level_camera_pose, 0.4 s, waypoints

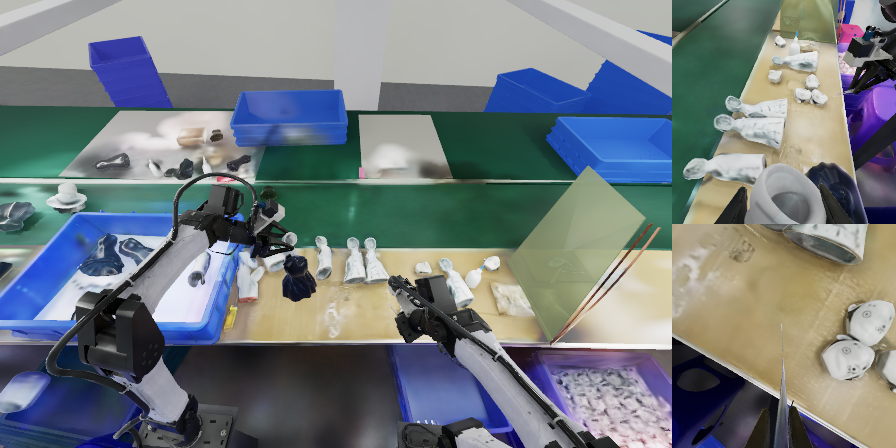R 183 732 304, -25 87 42, 86 1 50, 10. L -118 586 452, 90 41 11, 15 -7 -99, 42. Camera 846, 1 75 66, 100 -1 0
R546683326475587542586501550010 L471647363590541511515493401042

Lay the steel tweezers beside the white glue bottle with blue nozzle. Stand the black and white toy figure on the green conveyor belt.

R558681331481587545593501537000 L468649380586544527534491406000
